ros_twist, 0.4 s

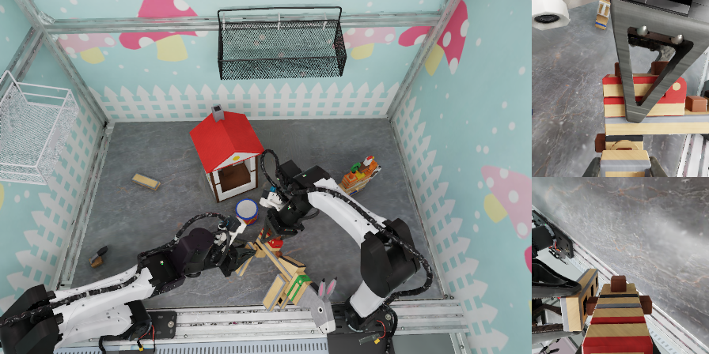R 192 -58 146, -38 56 -74, 20 -73 -65, 31. L 167 -2 146, 32 -82 -48, -79 -51 34, 31. Camera -105 -27 986, 51 -3 -86, -3 -100 2

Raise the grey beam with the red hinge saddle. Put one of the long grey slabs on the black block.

right_twist: {linear: {x: -0.004, y: 0.003, z: 0.009}, angular: {x: 0.04, y: 0.03, z: 0.00}}
right_gripper: {position: 0.000}
left_twist: {linear: {x: 0.000, y: 0.000, z: 0.000}, angular: {x: 0.00, y: 0.00, z: 0.00}}
left_gripper: {position: 0.000}
